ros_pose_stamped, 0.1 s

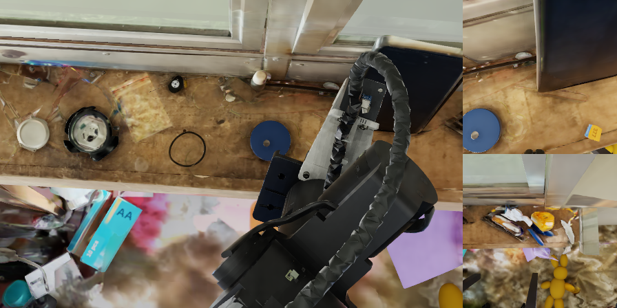R 271 -275 319, 47 0 -88, -1 -100 -1, 93. L 313 14 69, 53 -16 -84, -27 -96 2, 4. Camera 238 105 726, 12 0 -99, 7 -100 1
right_pose: {position: {x: 0.2714, y: -0.2754, z: 0.3194}, orientation: {x: -0.971, y: 0.005, z: -0.240, w: 0.002}}
right_gripper: {position: 0.0932}
left_pose: {position: {x: 0.3126, y: 0.0144, z: 0.0689}, orientation: {x: 0.950, y: -0.127, z: 0.283, w: 0.047}}
left_gripper: {position: 0.0040}

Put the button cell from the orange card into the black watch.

right_pose: {position: {x: 0.2713, y: -0.2754, z: 0.3195}, orientation: {x: -0.971, y: 0.005, z: -0.240, w: 0.002}}
left_pose: {position: {x: 0.3105, y: 0.0456, z: 0.0627}, orientation: {x: 0.953, y: -0.126, z: 0.273, w: 0.035}}
left_gripper: {position: 0.0000}
